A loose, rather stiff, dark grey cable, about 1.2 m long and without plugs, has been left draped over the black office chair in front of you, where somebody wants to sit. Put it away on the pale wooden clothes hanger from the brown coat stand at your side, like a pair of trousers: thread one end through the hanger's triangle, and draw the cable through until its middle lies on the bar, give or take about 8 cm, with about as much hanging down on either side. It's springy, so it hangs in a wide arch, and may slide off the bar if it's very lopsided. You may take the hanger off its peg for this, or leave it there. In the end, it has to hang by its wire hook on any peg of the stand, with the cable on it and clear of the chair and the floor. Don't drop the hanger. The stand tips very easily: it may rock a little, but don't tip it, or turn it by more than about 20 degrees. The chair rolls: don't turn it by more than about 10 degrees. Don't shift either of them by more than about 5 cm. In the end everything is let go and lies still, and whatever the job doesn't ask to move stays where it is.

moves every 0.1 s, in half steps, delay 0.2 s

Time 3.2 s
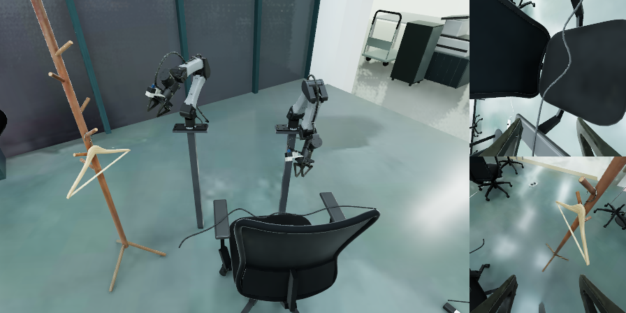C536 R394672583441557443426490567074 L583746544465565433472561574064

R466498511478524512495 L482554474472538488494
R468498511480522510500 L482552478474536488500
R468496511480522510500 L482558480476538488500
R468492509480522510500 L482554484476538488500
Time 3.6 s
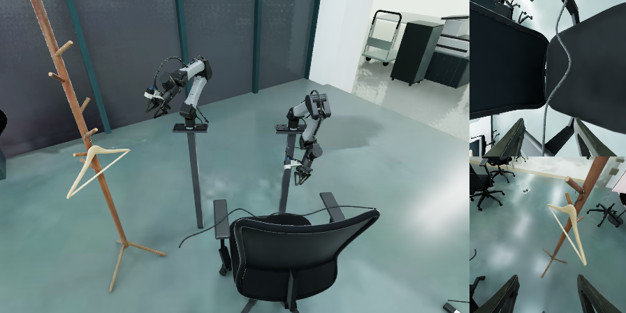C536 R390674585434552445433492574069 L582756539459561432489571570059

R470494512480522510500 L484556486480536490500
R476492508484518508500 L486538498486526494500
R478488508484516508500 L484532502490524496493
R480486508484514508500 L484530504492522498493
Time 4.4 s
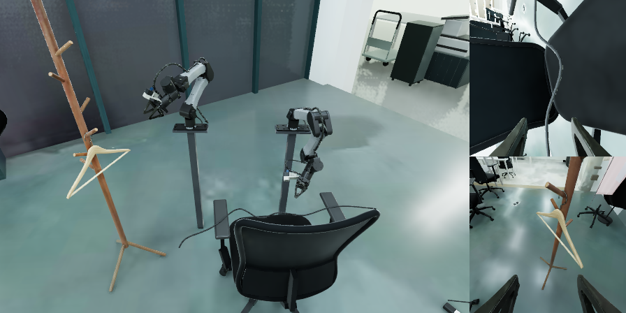C536 R385677588424543450444496582069 L579770533451556433513580558052

R486490506490510506500 L488526512500514502500
R488492506490510504500 L488526514502514502500
R488494508490510504500 L488528516502512504500
R490494506492508504500 L488524516504510504500
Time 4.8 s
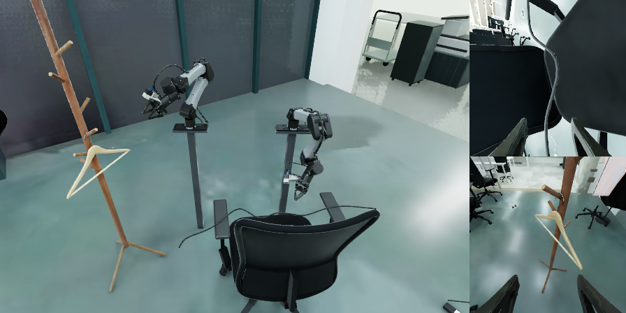C536 R384677588423541451446497584069 L579773532449555434518582554052

R490494506492508504500 L490520518504508506500
R492490504492506504500 L490512518506508506500
R494490504494506504500 L490510516506506508500
R494490504494504502500 L492510516506506508500
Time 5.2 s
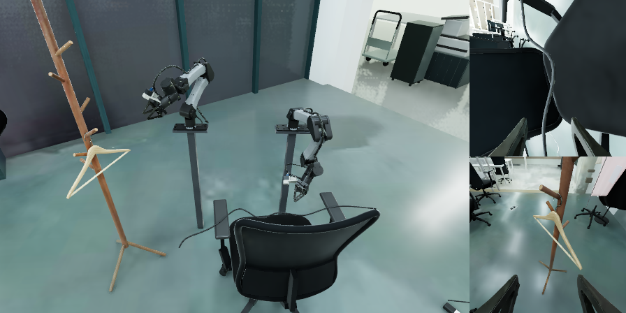C536 R383677588422540452447498585069 L578775532448555435521582553052

R494492504494504502500 L492510516506506508500
R496492504494504502500 L494510514504504506500
R498496500 L496508512504502504500
L496504508
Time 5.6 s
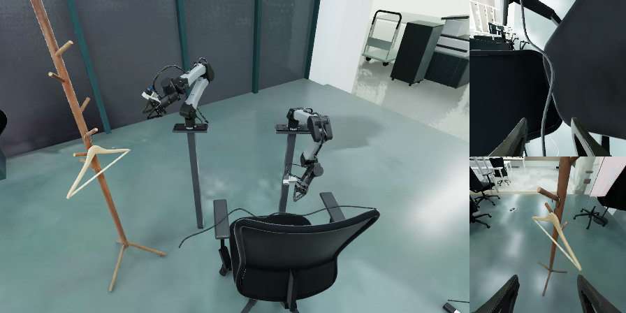C536 R382677589421538453449499586069 L578776533446555436520582553052

hold
hold
hold
hold
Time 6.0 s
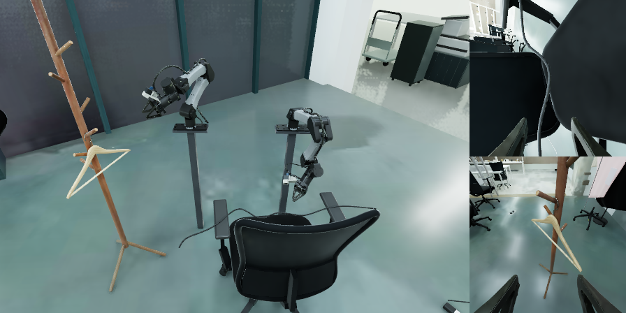C536 R382676589420537453450500586069 L577776534444555438520582554052

R482524506500492500494 L486514484500500500493
R462546511500484500494 L471528468500500500493
R458550511500478500500 L465532461
R464542493496464502500 L459534459502498500493
R466534477492454504500 L463534457502494500493
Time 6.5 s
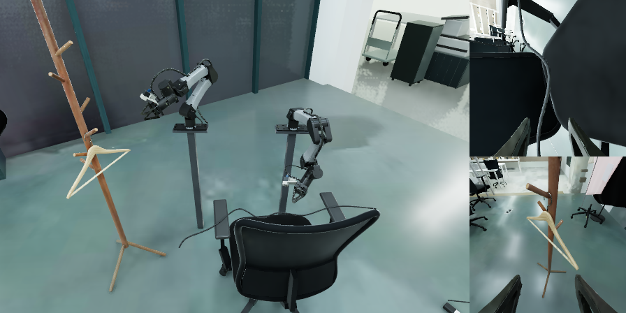C536 R377682594419539457453501588064 L575779532443554438520582553046

R472532472492452506500 L473532456502492498500
R470532474490452508495 L475530460502490498500
R468524471488450512495 L477528462502490498500
R468512471488452516500 L481526466502492498500
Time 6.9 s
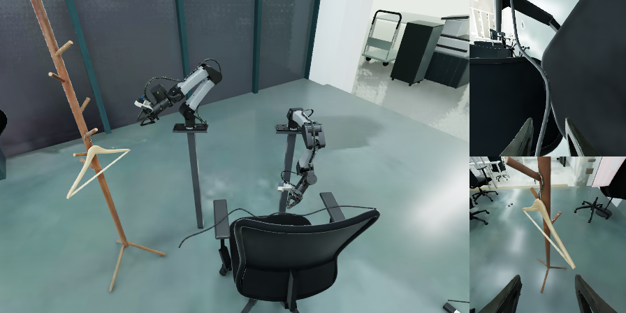C536 R369694598425544451447503585063 L569784526442554439521582553039

R464514477488454518500 L483526468502492498494
R460510479486452520500 L483524468504492498494
R462506483488458522500 L484522472504492498500
R456506485488458522495 L490516482504492500467
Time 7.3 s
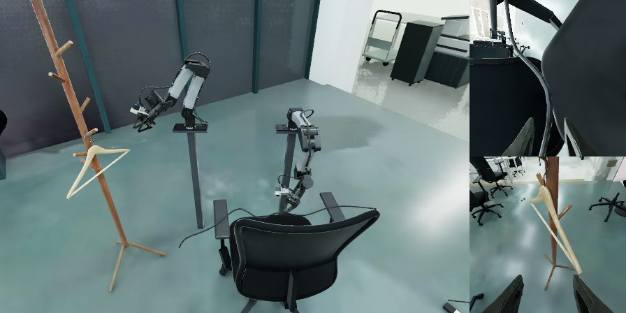C536 R362705598435545439436509576059 L565788522443554438521583552035

R448500483488456526495 L496512490504494500467
R448502487490460524500 L502508494504494500487
R452516493490460520500 L502506494502494498495
R458520493490460518500 L500504494502494498495
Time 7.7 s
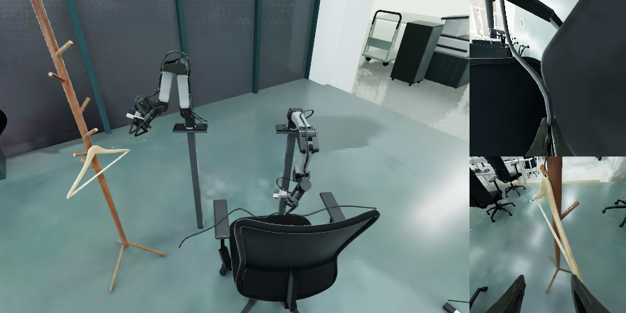C536 R355713599443542429426512567055 L563790520443554438521582553007

R462526495492462514500 L500504494502494498495
R482514492492470512500 L502504494
R492512490494472508500 L502502494
R496516492494474504500
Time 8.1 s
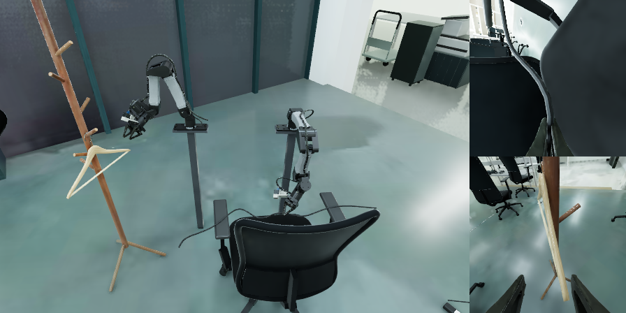C536 R345719601450537422418510557055 L563790519444555438520582554007

R490522496494478502500
R494522498494480498500
R502522496494482496500
R504518496494482496500
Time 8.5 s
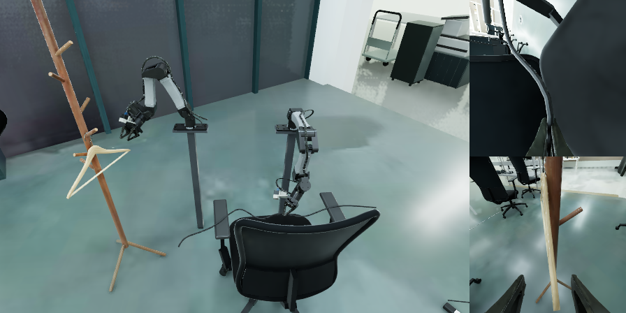C536 R342721601455535418414507550055 L563790519445555437520581555007

R504516496494484496500
R504518496492484494500
R504518496492484494500
R508514496492486494500
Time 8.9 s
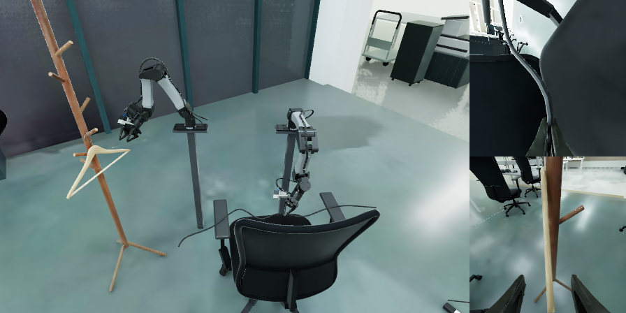C536 R339723601458535416412506547055 L563790519445555437520581555007

R512508496494488494500
R516504494494490494500
R514504494494490496500
R512502494494492496500
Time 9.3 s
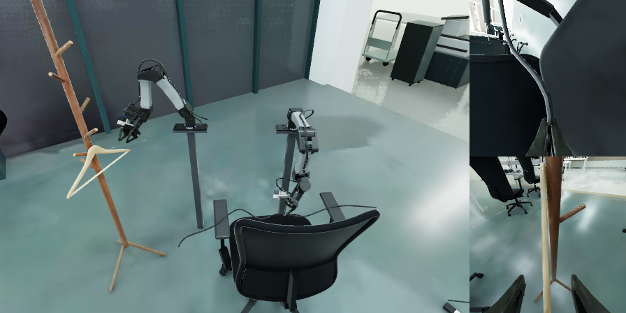C536 R339725602460535415411507545055 L563790519445555437520581555007

R512502494494492496500
R510502494494492496500
R508502496496494496500
R504502498
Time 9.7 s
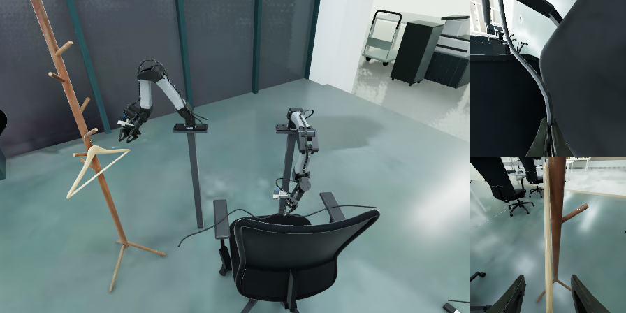C536 R339725601462534414410508543055 L563790519445555437520581555007

hold
hold
hold
hold
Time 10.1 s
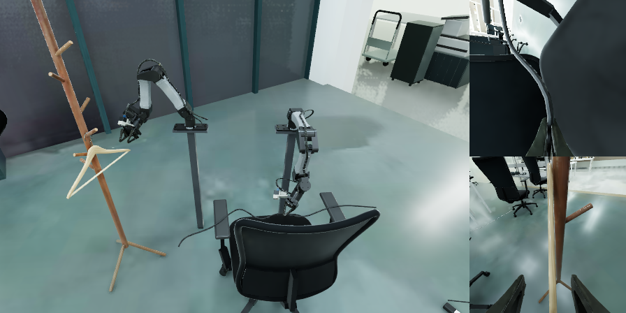C536 R340725601465533412409510540055 L563790519445555437520581555007

hold
R486512476500502502489 L496488502502500502495
R475522452500500502489 L494474504506498504495
R471524450500502502494 L494472506506498504495
R465520435502502504493 L490438500510496506495
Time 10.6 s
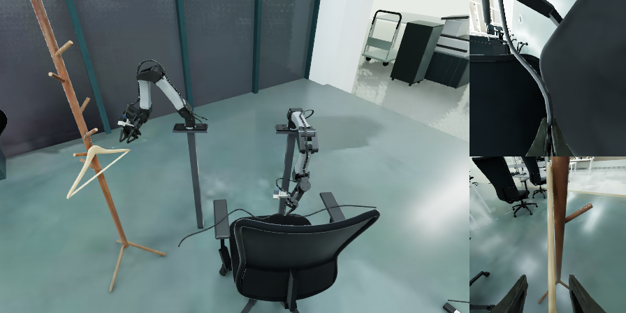C536 R340726600465533412409511540047 L563790519445556438520581555007

R455516435502506506493 L488406486510494508495
R461510453502508506500 L490410478506494508495
R467510461500508504500 L490402476506494508495
R470506470500510504500 L490408490514492510495
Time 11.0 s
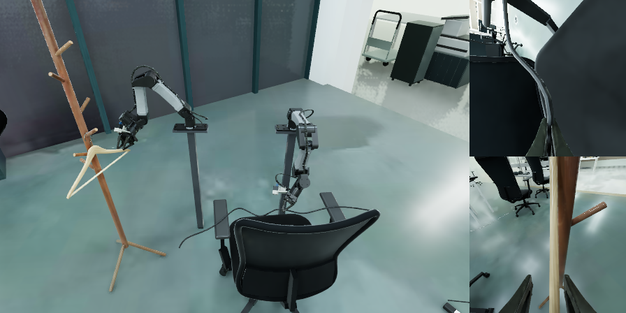C536 R337731590468533411408511537038 L562786523444559442517577562007

R467508463502508504500 L486402504522492510495
R476504470502506504500 L486418494514494508495
R480504472502506502494 L486414492512494510495
R480506476500508502494 L486416502516494510495
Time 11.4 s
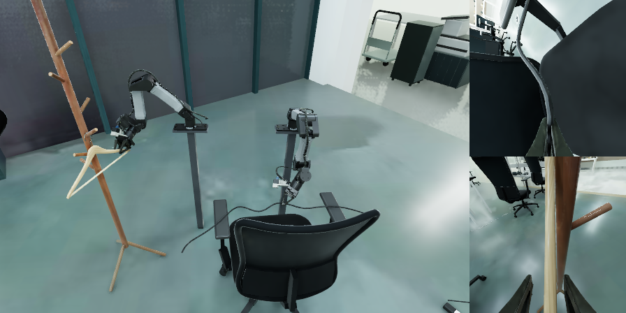C536 R333734584467532411408510538038 L561773523444561444512573568007

R478508472500508502500 L484406512522492512495
R482506476500506502500 L484418502514494510495
R486498486502506502467 L484414500514494510495
R488494494502506504467 L484416508520494510495
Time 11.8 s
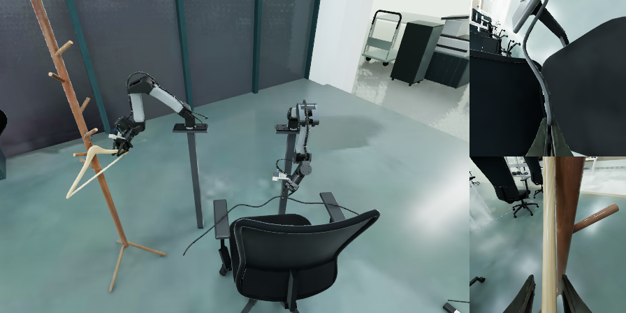C536 R332735581467532411408510538033 L559762523443563448507567574007

R490494496502506504487 L482406516524494512495
R490494496500506504489 L484418508516494510495
R490494496500506504489 L482418510516494510495
R492494498500504502489 L482420518522494510495
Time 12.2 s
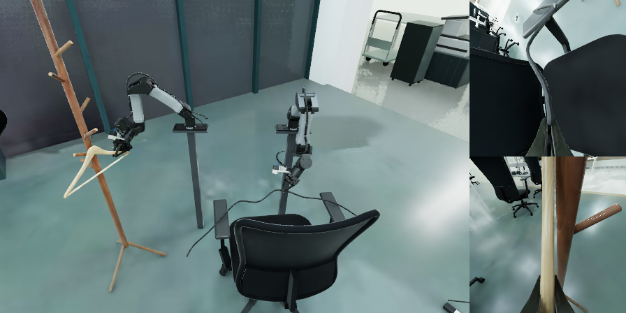C536 R331736580466533412408510539011 L558751523442565451502562579007

R492494500 L478408522526494512495
R494496502 L484418512516494510495
R494496502 L482414510516494512495
R494496502 L480412510518494512495
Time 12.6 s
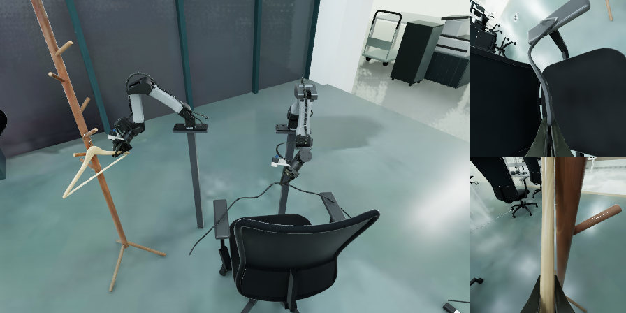C536 R331736579466533412409510539011 L555740525441568455498554584006

R496496502 L474396510520494514495
R496496502 L476404500512496512495
R496496500 L476402502512496512495
R498496500 L474404510518496514495
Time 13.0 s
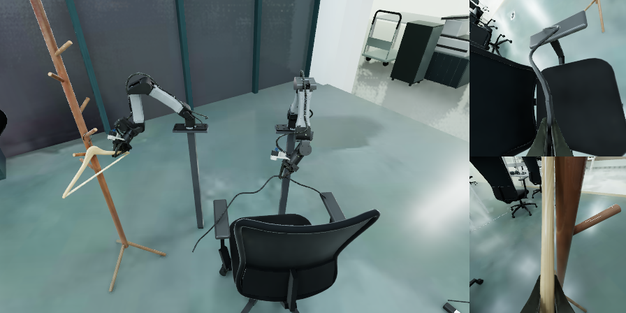C536 R331735579465533412409510540011 L553731527441570460493545589006

R498496500 L470390514520496514495
R498496500 L474400506512496514495
R504488496 L474396508512496514495
R510480492 L474398514516496516495
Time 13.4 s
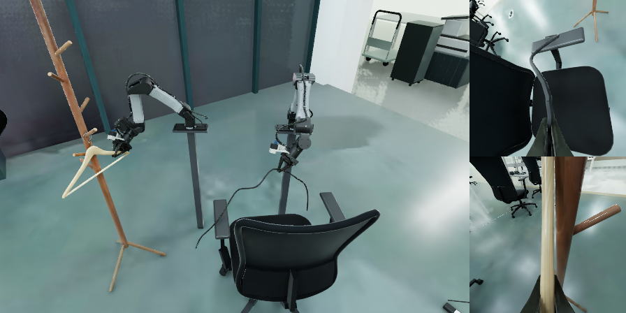C536 R331735579465533412409510540011 L551720528439571464488536592006

R516472492 L468386513518496516495
R514472492 L472398510512498514495
R518462486 L472394514512496514495
R526456482 L472394518516496516495
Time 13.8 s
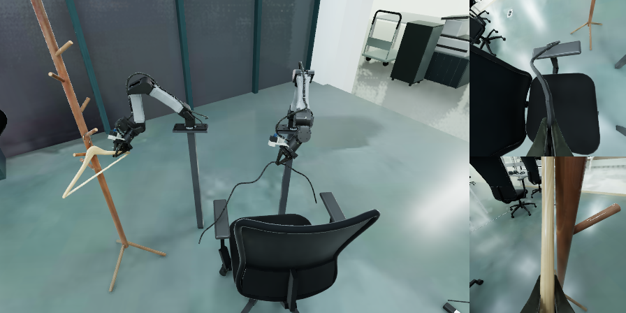C536 R332735579464533413410510542011 L548710528438572469484528595006

R534452477498496504490 L468382519518494516495
R528456478498494506490 L472394516510498516495
R530456476498494508490 L472390520510496516495
R534454477498494506490 L470390522514496516495
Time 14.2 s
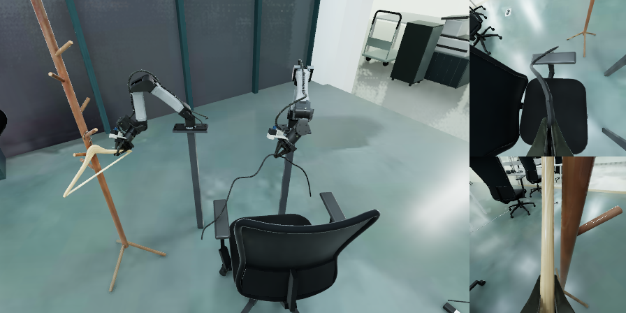C536 R335732578463535414411511543011 L545699529436572473480518596006

R542450475498494506490 L464376519516496518495
R532454477496494506490 L470394518510498516495
R532454477496494508490 L468400523510498516495
R536456477498496506490 L464402529514496516495
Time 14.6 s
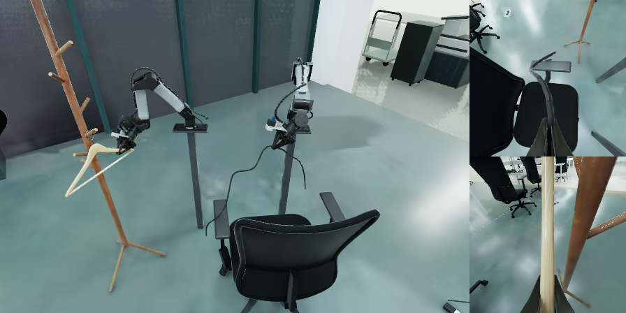C536 R340728575463535414410511543011 L541687529434571476476510597006

R544454475498494506490 L458386527514496518495
R548450471496494508490 L448378525510496520495
R552454473496494508490 L446384529512494520495
R554462475498496506490 L445398531512494520495
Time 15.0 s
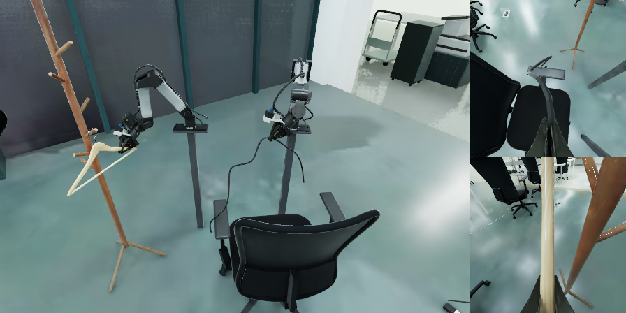C536 R345724572463535414410511543011 L536676530431570479473502596006

R558468473498496506490 L441400531510494520495
R560474473498496506490 L438400529508494520495
R560478475496496504490 L440400527506494520495
R562492473498496500490 L436402527504494520495
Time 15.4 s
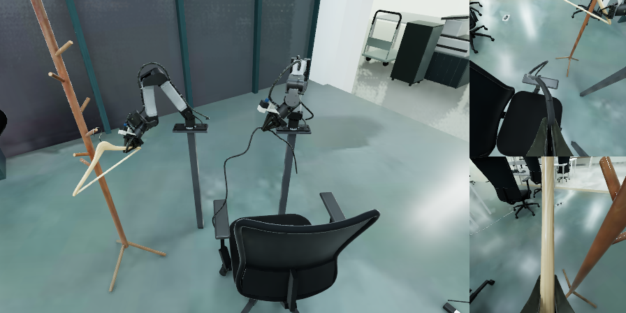C536 R354721569464536414410511542011 L528665533428567481470494595006

R560500471498498496490 L434408525504494520495
R554504471496498494490 L438418521502494518495
R553518469498498486490 L434422519502492518495
R551536467500500478490 L430430517500490516495
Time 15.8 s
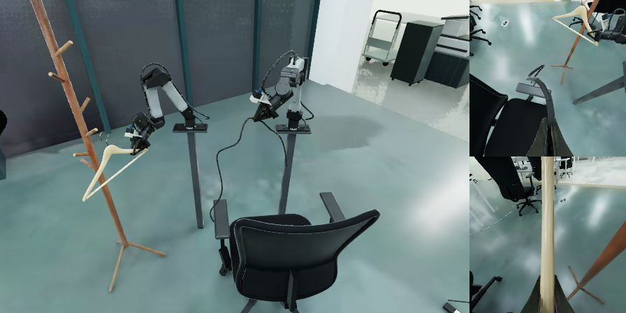C536 R364723565466538414410514541011 L517655537424562482468488594006

R548546471502500476490 L436438511498490514495
R550556471504498470490 L432442507496488516495
R549556469503500468490 L430446503496486516495
R543548467502498472490 L434448499494486516495
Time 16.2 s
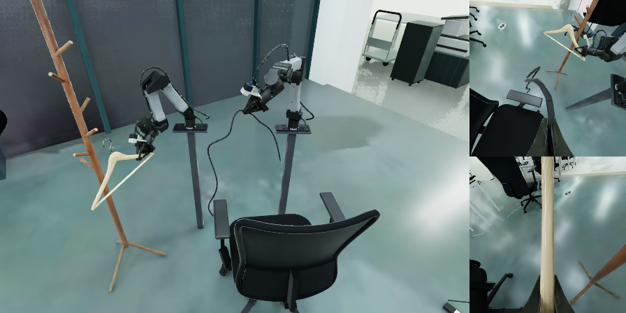C536 R372729560471543415412524542011 L507649542421559483467482593006

R545548463500498470490 L426448501492488516495
R545550461501498468490 L424446501492486518495
R543548465502498470490 L430446499490486518495
R549554465503498468490 L426446501490486518495
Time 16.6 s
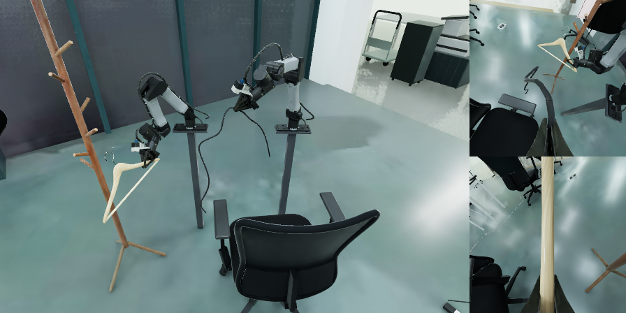C536 R379738555478550416418537543011 L496647544420558482464478590006

R553556463503498466490 L424444499490486520495
R551556467505498466490 L428444497490486520495
R553556467505498464490 L426444499490486520495
R553556467505498464490 L424440499490484522495
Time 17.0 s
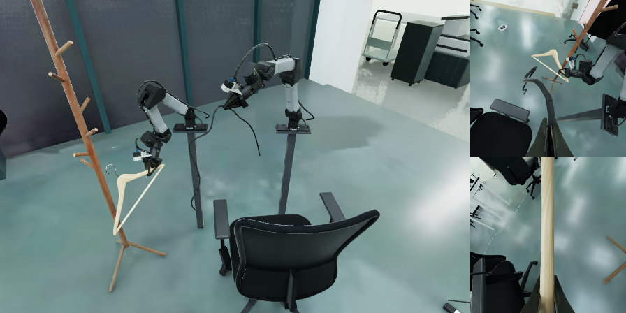C536 R386747549487555417426550545011 L484647547419556480461475589006

R551556469505496466490 L430438499490486522495
R562560475507496462490 L434440499490486522495
R572558475507496460490 L440440497490486520495
R570550477507494464490 L450440493488488520495
